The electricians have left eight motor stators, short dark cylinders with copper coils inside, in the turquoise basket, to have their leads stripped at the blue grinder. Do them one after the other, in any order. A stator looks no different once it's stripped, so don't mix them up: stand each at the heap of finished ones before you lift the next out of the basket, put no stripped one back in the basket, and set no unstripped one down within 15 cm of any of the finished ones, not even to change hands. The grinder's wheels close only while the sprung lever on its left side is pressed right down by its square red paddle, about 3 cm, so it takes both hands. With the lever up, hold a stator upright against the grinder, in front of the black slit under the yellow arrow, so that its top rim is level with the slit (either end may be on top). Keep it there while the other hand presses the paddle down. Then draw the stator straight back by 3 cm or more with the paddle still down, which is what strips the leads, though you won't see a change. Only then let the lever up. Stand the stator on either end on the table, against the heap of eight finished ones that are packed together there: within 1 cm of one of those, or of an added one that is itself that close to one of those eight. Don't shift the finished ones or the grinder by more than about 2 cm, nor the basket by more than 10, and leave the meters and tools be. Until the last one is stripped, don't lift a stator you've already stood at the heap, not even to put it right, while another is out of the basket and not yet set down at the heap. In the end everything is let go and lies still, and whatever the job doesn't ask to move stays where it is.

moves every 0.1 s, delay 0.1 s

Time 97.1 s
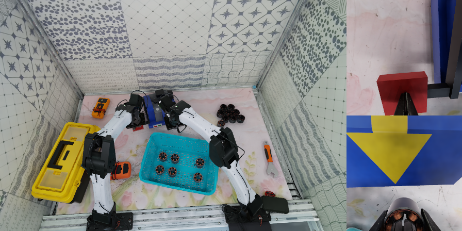C556 R496732393499595532596492525043 L443734397494594533598499519002

R512470485498501502490 L501544496494501501500
R525471485499502503490 L501543496494501501500
R536468485499502503490 L501544495494501501500
R543472486499502503490 L501529496494501501500
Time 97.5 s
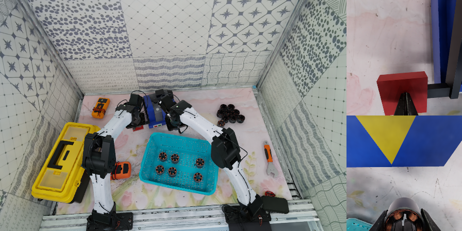C556 R499728389500595530597492525043 L443734397494594533598499519002

R543478489499502503490 L501514495494501501500
R540487487500501504490 L501500496494501501500
R538491485500500504490 L501485496495501500500
R536493484501499505490 L500473496496501500500
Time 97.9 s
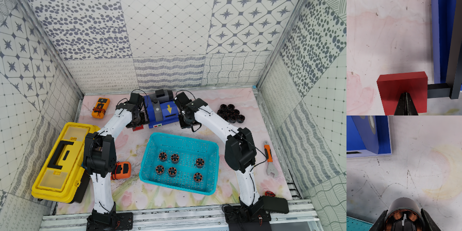C556 R516724389503595531598491518043 L443733397494595531598500518002

R533492487502498507490 L500469494496501500500
R532494488502498508490 L499483490495501501500
R530497488502498508490 L498497487494501501500
R531499489503498508490 L498505488494501501500
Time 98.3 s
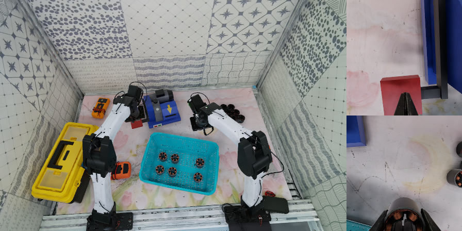C556 R530725387503594533598491515043 L443722399495594533598499518002

R530500488503497508490 L498506490495501501500
R529499488503497508490 L499505492496501501500
R528497490503497508490 L500504494497501500500
R528496490503497508490 L500504495
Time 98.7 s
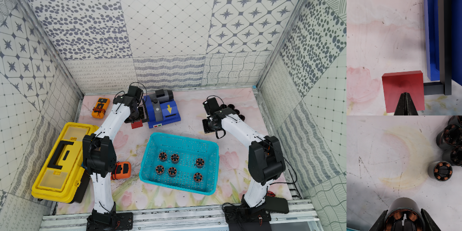C556 R545728385502593536599493512043 L443723397494595530598500518002

R528496490503497508490 L500503497
R526501491503496508490 L500503497
R522506493503495507490 L500503498
R508515498501494507490 L500502498
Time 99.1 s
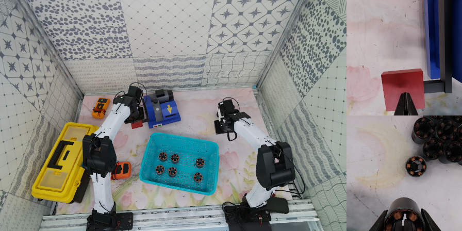C556 R559729384502592539600494508043 L443723397495596529598500518002

R495521502500494506490
R486523506500494507490
R483530506499494507490
R484532503497495506490
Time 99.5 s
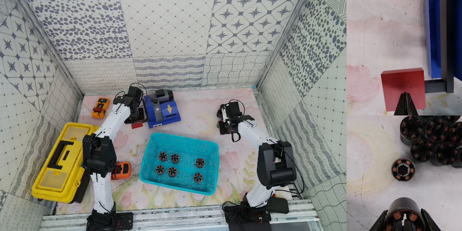C556 R563734386502591541600495508043 L443724396495596528598500517002

R485527503498495506490
R486518502498495506490
R487515501499495506490
R487514500499496506490
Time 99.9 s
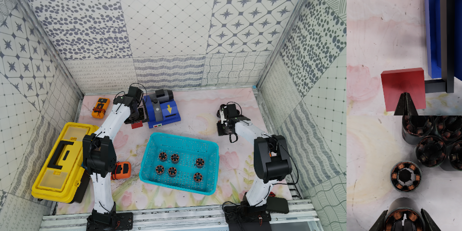C556 R563741389501591541600495509043 L443724396495596528598500517002

R488515500499496506490
R488515497498496506490
R488514497498496506490
R489513498498496506490
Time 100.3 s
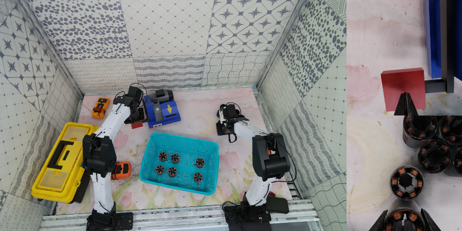C556 R562743390501591542599495509043 L443724396495596528598500517002

R489514500498496506490
R489513499498496506490
R488510498499496506490
R488506497499496506490
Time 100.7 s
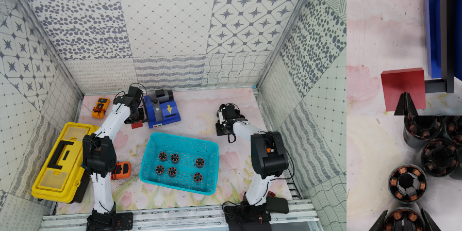C556 R562746391501591542599495509043 L443724396495596528598500517002

R489505496499496506490
R489505496498496506490
R489505496498496506490
R489505496498497506490
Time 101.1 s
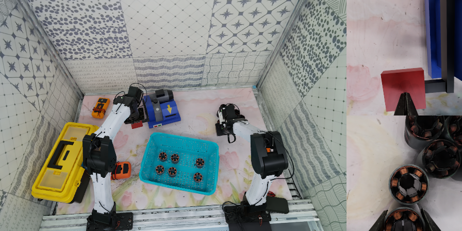C556 R562746392500591543599496510043 L443724396495596528598500517002

R492505496498497504490
R495504495498498502490
R498503496
R500502497
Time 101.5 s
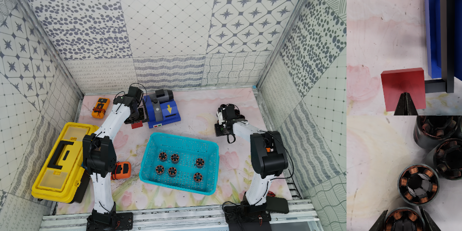C556 R560747391495591542599500512043 L443724396495596528598500517002

R500502497
R500502497499500500519
R500501497499500500519
R500502497499501500514
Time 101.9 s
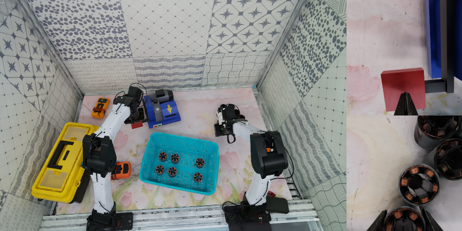C556 R559747391494591542599500513054 L443724396495596528598500517002

R501501498
R501500498
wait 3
R501492499
R500483499
R499469498499499500500
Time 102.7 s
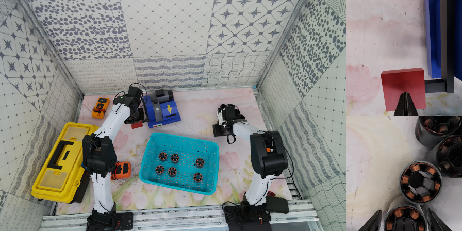C556 R559747390494591540599501513061 L443724396495596528598500517002

R497454500
R491445496503494500500
R486446489503489500500
R483454480501486500500
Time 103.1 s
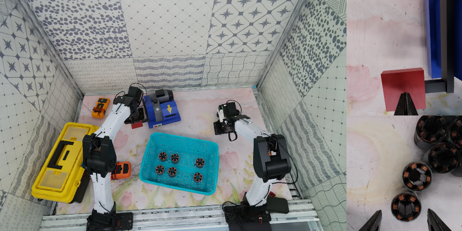C556 R559737389494591540599500514061 L443724396495596528598500517002

R481458477499484500500
R480459477499483501500
R479457477500483501500
R477458476500483501500
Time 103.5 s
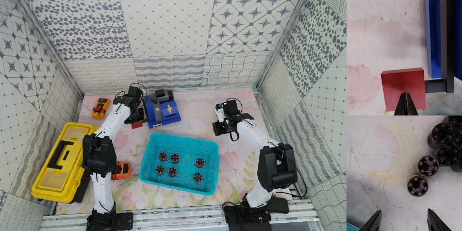C556 R554727382489592538596500527061 L443724396495596528598500517002

R475460475500483501500
R472464474500482501500
R470468472499482502500
R468473472499483502500
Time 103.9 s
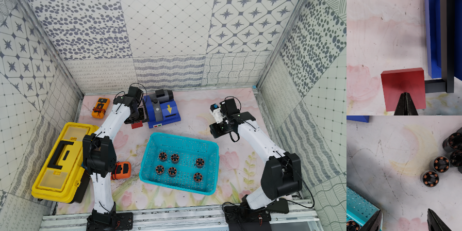C556 R547717375483592535591501542061 L443724396495596528598500517002

R466476472500483502500
R464481473500484502500
R463484474501484502500
R463488476501484502500
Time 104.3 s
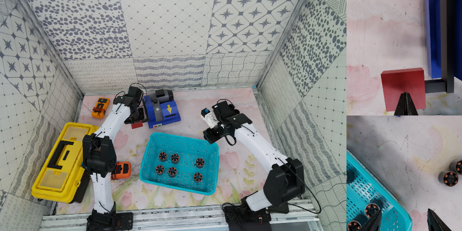C556 R536713366477593530583502556061 L443724396495596528598500517002

R463492477501485502500
R463496476501485502500
R464500476501485502500
R465504476500485502500
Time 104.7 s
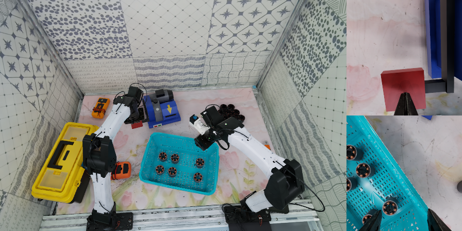C556 R525713358473593525572503569061 L443724396495596528598500517002

R466506478501485503500
R465508480501485503500
R464512480501485503500
R464515481501485503500
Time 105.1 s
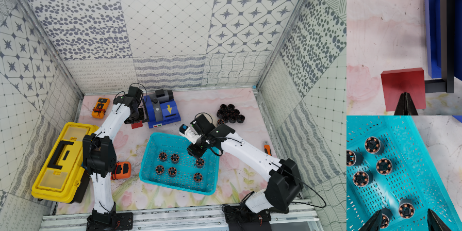C556 R515716349469593520561504579061 L443724396495596528598500517002

R465519481500485503500
R465521482500485503500
R465520482500485503500
R473513489501489503500
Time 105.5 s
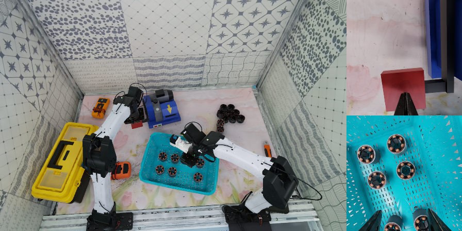C556 R506723341467593514549505587061 L443724396495596528598500517002

R475511490501490503500
R478510491501491503500
R477512489500490503500
R483510492499492502500
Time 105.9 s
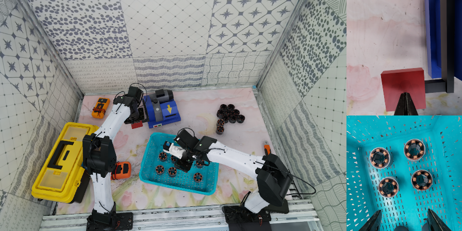C556 R499727337465593511540505591061 L443724396495596528598500517002

R485508494500495502500
R486506494500497502500
R485506493500497503500
R487507494
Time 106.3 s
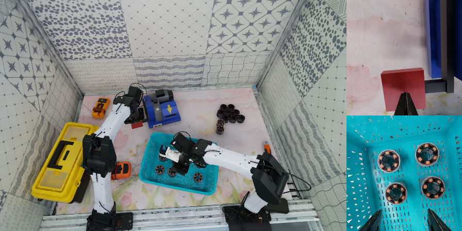C556 R495729335463593509536505593061 L443724396495596528598500517002

R489507496
R489506496
R489506496
R491506496
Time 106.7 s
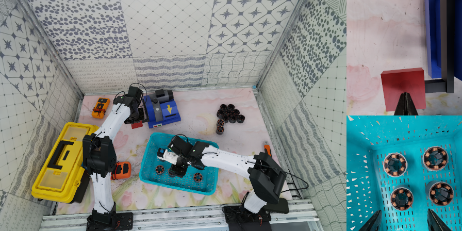C556 R493731333462592508534506594061 L443724396495596528598500517002

R493505498
R495503500
R497502501
R497502501
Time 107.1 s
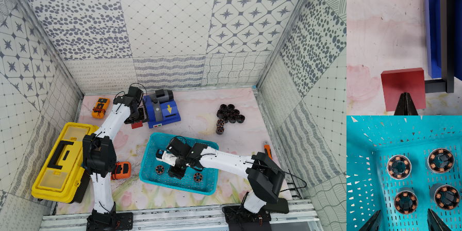C556 R492732332462592508534506594061 L443724396495596528598500517002

R497502501
R497502501
R498502501
hold
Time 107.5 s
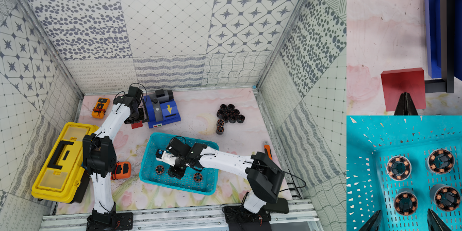C556 R491732332462592508535507594061 L443724396495596528598500517002

hold
hold
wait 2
R500510500500500500494
R500519500500500501494
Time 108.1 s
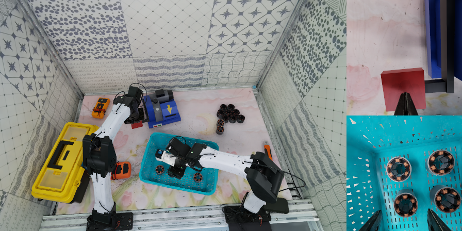C556 R491733332461592508534506594060 L443724396495596528598500517002

R500524499
R499517500499500502500
R496511502500500503500
R495508503501500504500
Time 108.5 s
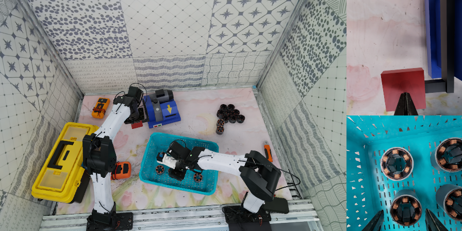C556 R492740331463593507535507594055 L443724396495596528598500517002

R497509502
R498510501
R497508501
R498508501
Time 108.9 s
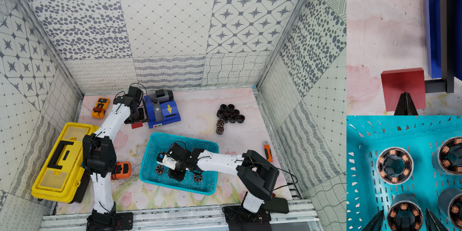C556 R491743332461592508535506594055 L443724396495596528598500517002

R498508501
R499507500
R499504501
hold
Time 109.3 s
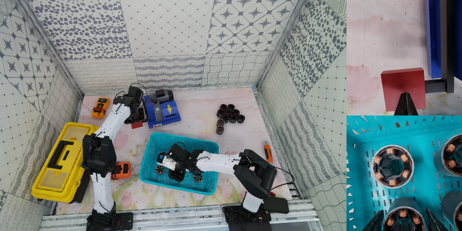C556 R491746332461592508535506594055 L443724396495596528598500517002

hold
hold
hold
hold
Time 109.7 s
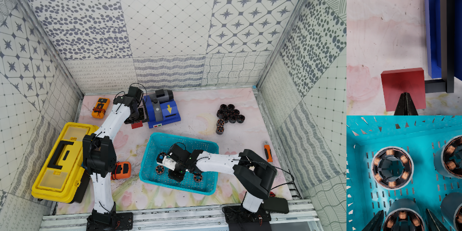C556 R491746332460591508534506594055 L443724396495596528598500517002

hold
hold
hold
hold
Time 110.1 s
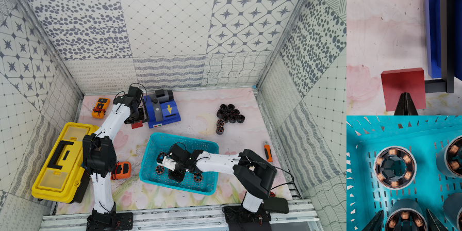C556 R491746331460591507534507594055 L443724396495596528598500517002

hold
R500500500500500499478
R500500500500500499478
R500500500500500500488
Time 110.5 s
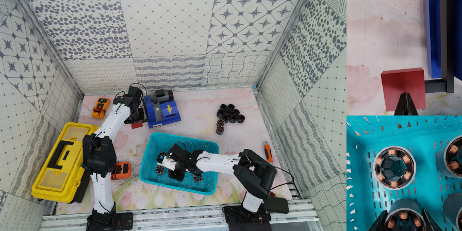C556 R491746332460591507534508594044 L443724396495596528598500517002

R500500501500501500491
R500500500500500500490
R500500500500500499490
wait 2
R500492501
R500484501
R501470501
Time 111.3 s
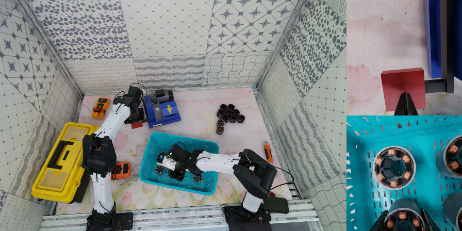C556 R491746331461592507534508594043 L443724396495596528598500517002

R499457503
R499446507503504503490
R502439510504508503490
R507440514504512502490
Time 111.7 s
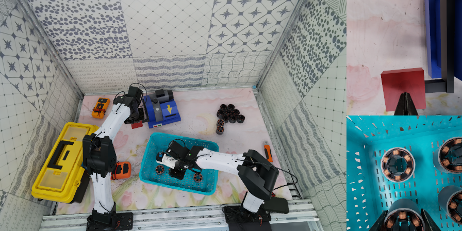C556 R492738331463593505535509593043 L443724396495596528598500517002

R512444517503515500490
R516449522502517500490
R517452525502518499490
R516455529503518499490
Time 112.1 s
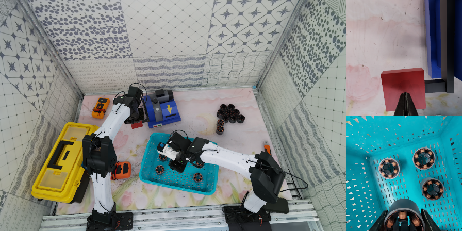C556 R494725337466593510547508588043 L443724396495596528598500517002

R514457531503517499490
R512464535503517499490
R511473538502517498490
R510482540501517497490
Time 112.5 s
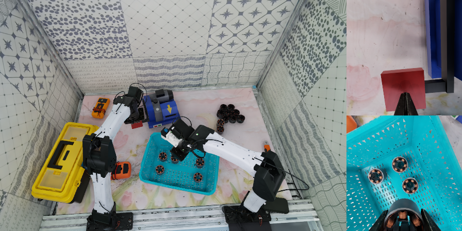C556 R496714347468593517562507578043 L443724396495596528598500517002

R509485541501517497490
R507484542502517498490
R506483542503517498490
R506483543503517498490
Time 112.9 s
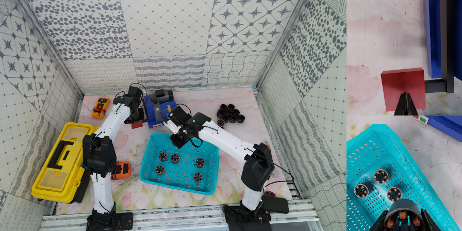C556 R498712360475595521574505567043 L443724396495596528598500517002

R506484543503517498490
R506487543504517498490
R506491542505517498490
R504499540505518499490
